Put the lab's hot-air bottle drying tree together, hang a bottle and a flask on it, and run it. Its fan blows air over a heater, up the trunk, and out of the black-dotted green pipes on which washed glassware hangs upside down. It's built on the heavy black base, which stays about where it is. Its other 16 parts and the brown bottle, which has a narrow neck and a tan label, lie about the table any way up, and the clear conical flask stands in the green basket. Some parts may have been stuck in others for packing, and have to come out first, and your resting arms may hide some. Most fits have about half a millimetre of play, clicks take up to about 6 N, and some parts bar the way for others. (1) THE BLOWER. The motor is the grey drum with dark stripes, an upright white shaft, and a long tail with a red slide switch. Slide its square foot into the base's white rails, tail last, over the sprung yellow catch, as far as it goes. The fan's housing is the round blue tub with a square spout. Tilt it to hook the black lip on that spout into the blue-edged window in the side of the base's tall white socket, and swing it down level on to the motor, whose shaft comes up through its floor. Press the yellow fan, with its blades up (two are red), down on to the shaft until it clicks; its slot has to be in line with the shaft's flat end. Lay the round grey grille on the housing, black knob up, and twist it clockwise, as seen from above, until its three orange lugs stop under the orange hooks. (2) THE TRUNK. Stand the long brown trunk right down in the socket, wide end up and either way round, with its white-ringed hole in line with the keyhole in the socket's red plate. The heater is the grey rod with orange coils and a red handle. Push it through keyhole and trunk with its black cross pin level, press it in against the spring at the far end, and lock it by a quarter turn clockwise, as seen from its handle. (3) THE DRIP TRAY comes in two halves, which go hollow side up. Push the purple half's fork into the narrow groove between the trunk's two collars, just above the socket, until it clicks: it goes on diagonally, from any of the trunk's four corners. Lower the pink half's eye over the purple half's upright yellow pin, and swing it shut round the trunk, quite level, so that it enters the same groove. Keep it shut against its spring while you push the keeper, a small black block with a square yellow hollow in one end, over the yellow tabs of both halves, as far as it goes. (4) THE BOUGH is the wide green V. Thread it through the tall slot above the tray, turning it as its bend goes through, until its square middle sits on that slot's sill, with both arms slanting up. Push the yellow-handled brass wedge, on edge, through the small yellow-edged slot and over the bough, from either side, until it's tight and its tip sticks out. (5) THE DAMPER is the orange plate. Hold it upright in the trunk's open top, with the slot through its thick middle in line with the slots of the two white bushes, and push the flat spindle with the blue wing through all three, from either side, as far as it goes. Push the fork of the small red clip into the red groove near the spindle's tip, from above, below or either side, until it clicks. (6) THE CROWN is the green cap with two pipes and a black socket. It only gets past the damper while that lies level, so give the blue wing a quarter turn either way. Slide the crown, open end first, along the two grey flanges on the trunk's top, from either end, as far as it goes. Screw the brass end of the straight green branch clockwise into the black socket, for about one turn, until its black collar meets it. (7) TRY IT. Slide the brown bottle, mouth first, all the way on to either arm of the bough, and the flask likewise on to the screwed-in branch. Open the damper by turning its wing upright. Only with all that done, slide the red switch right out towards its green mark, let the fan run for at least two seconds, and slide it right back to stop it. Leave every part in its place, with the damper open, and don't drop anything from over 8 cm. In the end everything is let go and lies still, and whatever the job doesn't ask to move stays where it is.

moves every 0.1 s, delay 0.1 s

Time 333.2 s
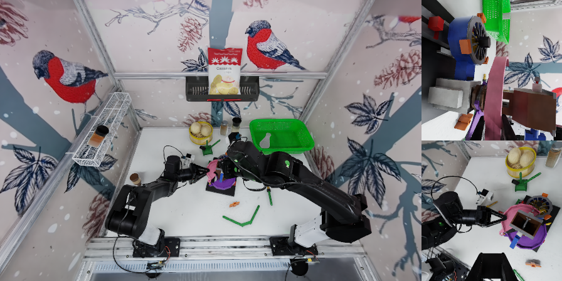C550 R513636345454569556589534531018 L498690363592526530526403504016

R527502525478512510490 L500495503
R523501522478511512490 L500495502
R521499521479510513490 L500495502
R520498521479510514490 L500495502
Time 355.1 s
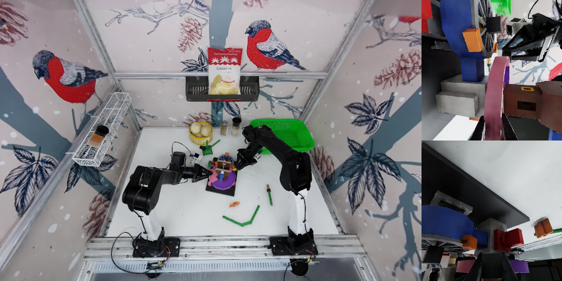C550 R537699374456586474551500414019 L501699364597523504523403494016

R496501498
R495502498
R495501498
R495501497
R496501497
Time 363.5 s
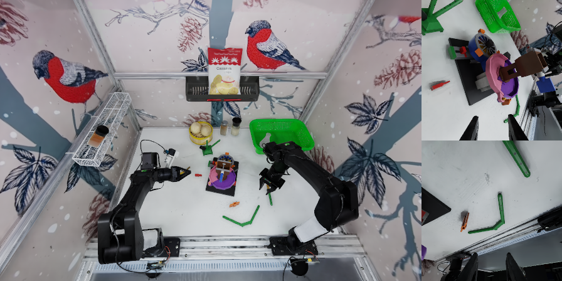C550 R563693331477593470576498435031 L472681357583542537556433451031

R499523484508492496500 L486505494508496511500
R491529489508494497500 L483505495509496512500
R488535485506494497500 L481504494510495512500
R484536487507496497500 L479502494512495513500
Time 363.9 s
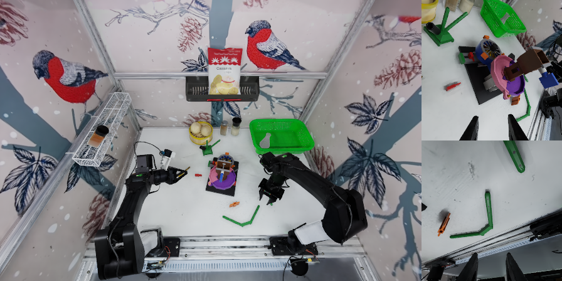C550 R561701324482594470582498443031 L467678356578543546563445445031

R482536491508498497500 L479502493513494514500
R483532494508499498500 L481503494511495513500
R489521501507502499500 L479501494513494514500
R494511507507503499500 L476500494514494515500
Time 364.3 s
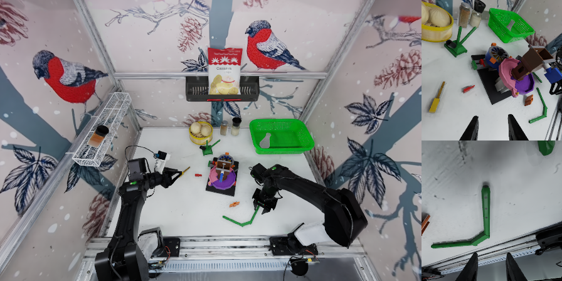C550 R556709320485595472584498447031 L462674354571543555570460441031

R498506508506503499500 L474499494515493516500
R500505505504502498500 L477499494514494515500
R502505503503502498500 L480502496511495513500
R502504502503501498500 L487507498506497509500
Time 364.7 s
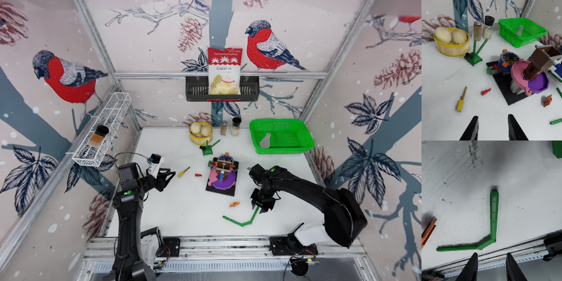C550 R555710322484596475583500445031 L454669351561540569578483441031

R502504500 L489508499504498507500
R502502500 L490508499503498506500
L489506499504497506500
L491504499504498505500
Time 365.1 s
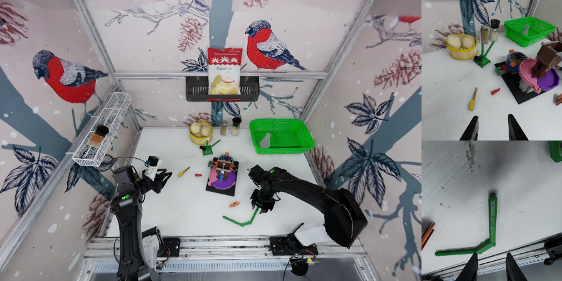C550 R556711322485596477583499444031 L451669351557539573581492442031

L491504499504498505500
L492504499504498504500
L493505499503499504500
L496506500
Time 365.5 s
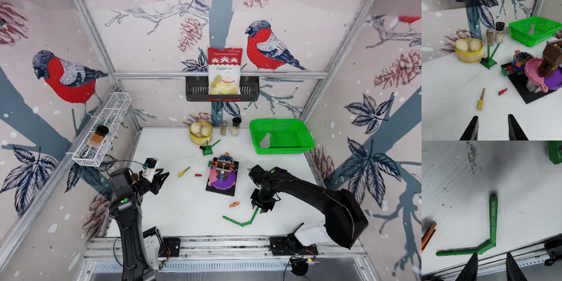C550 R556711322485596477583500444031 L449667350553537576582498443031

L498507501
L499508501
L499508501
L499509502
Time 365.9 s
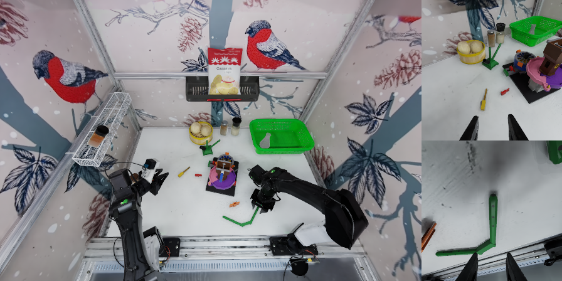C550 R556711322485596477583500444031 L449667350553537576582501443031

L499507501
L499504501
L499501501
L499501502
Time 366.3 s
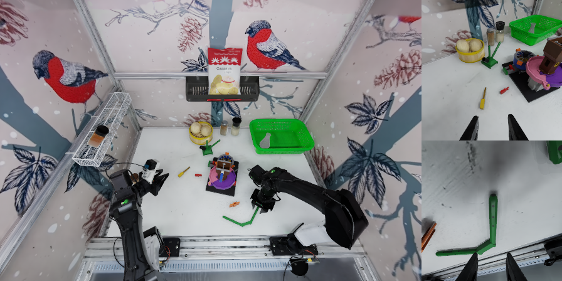C550 R556711322485596477583500444031 L449669350554537576582500443031

L499501502
L499501501
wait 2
R498510497
R497518495
R496520496
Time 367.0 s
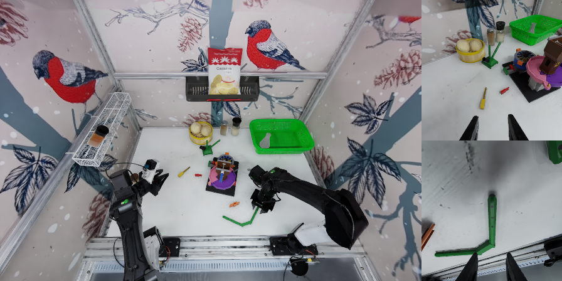C550 R557714320486596476583498445031 L449669350553537576582500443031

R493519499
R492517502
R492517502
R493515501
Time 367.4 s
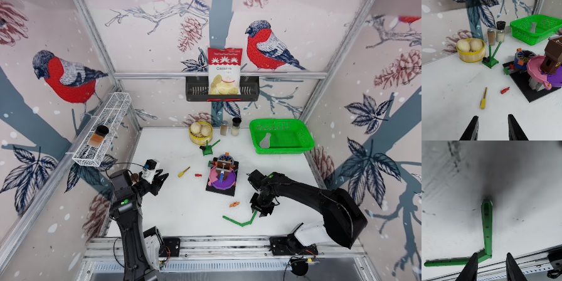C550 R556718319486596477584499445031 L448669350553537576582500443031

R494513501
R494512501
R495512501
R495513500
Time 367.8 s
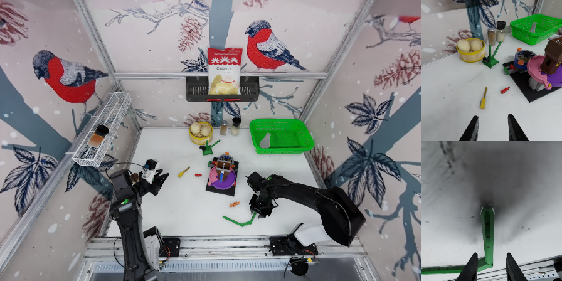C550 R555721319485596477583500445031 L448669350553537576582500443031

R496510500
R496507501
R496505502
R497504501
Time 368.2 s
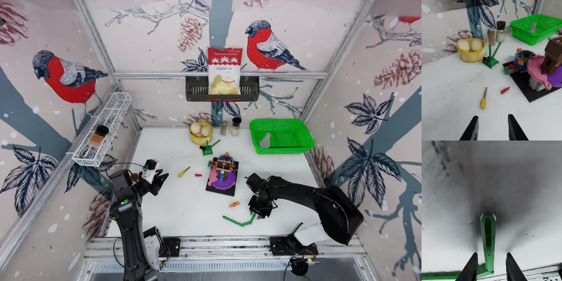C550 R555722319485596478583500445031 L448669350553537576582500443031

R497504500
R497504500
R498503500
hold
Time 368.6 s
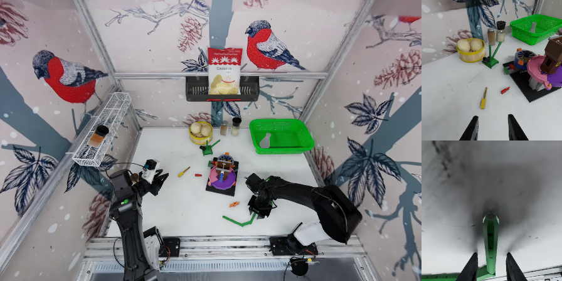C550 R554723319486596477583499445031 L448669350553537576582500443031

hold
hold
R500500500500500499469
R500500500499500499469
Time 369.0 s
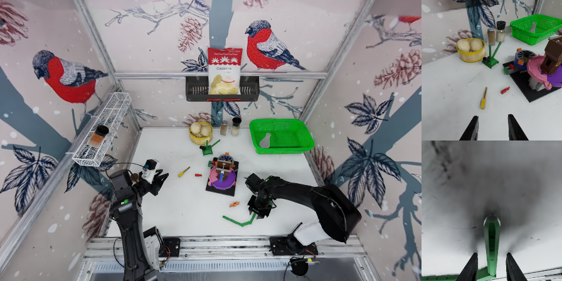C550 R554723319485596477583499444011 L448669350553537576582500443031

R500500500499500500488
R500499500499500500491
R500500500500500500491
R500500500500500500491
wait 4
R500485500
R500470500
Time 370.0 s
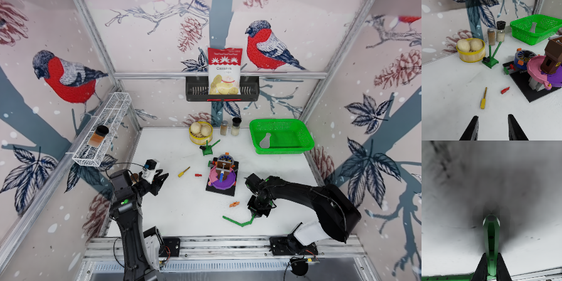C550 R554723319486596477583499444010 L448669350553537576582500443031

R501456501
R501448500
R509444501508499497491
R516443503513499494491
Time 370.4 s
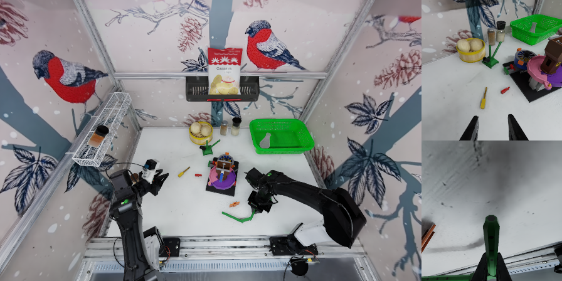C550 R553707321485597482583503445010 L448669350553537576582500443031

R522445506519498491491
R525449511522499490491
R527457513523499488491
R527462515524499488491
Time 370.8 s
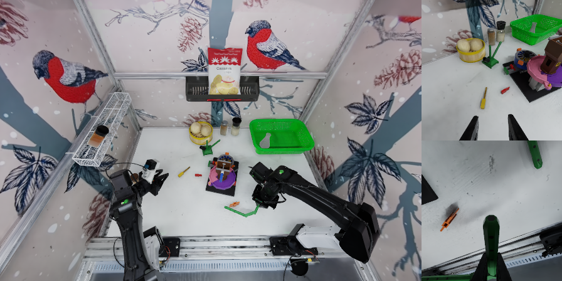C550 R557694324490600499585508448010 L448669350553537576582500443031

R526466518526499489491
R525468520528500490491
R524470522529500490491
R522470524530500491491
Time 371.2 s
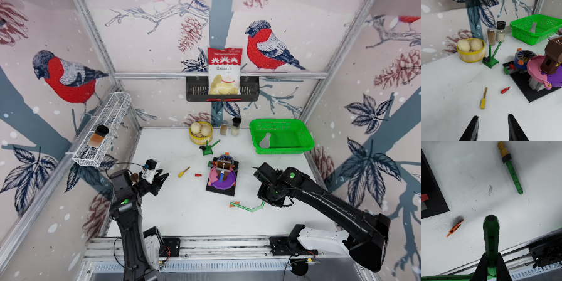C550 R563685328501597524588511454010 L448669350553537576582500443031

R521470526530500491491
R521470527531500492491
R520471527531499492491
R520472527532499492491
